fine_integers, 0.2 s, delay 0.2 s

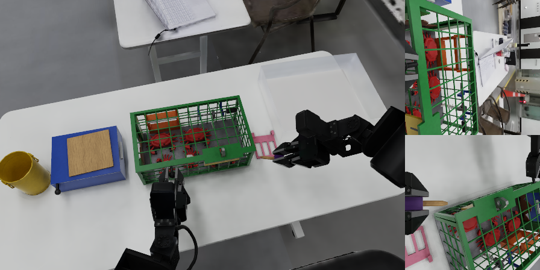R 412 -211 144, 23 61 -76, 94 -34 1, 17. L 433 71 140, 91 -21 -36, -22 -97 0, 18. Camera 153 62 863, 46 -11 -88, -24 -97 0
41151,-21090,14383,-21483,-15145,-8068,1685,43324,7068,14039,24715,-2786,16963,1794

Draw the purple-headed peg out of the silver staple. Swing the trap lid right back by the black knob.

39015,-22943,4239,-23487,-12866,-8536,0,43324,7076,14041,24715,-2786,16962,0
